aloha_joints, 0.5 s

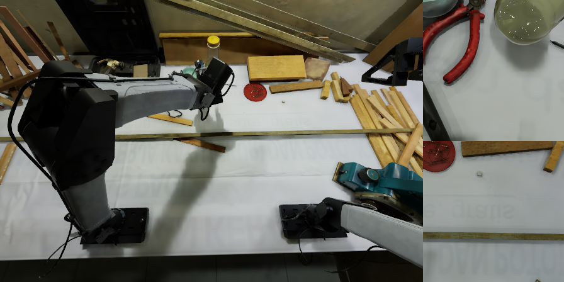R joints -13 76 96 -81 -6 -13, 281 -356 322, 48 -1 -88, 1 -100 1, 95. L joints -41 125 88 -19 -23 -46, 445 14 63, 64 -4 -77, 14 -98 17, 57. Camera 63 10 539, 36 -1 -93, -2 -100 0
[-0.711, 2.184, 1.528, -0.331, -0.394, -0.799, 0.60, -0.229, 1.334, 1.667, -1.418, -0.102, -0.219, 1.00]

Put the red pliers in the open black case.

[-0.701, 2.181, 1.567, -0.337, -0.493, -0.797, 0.61, -0.229, 1.334, 1.667, -1.418, -0.102, -0.219, 1.00]
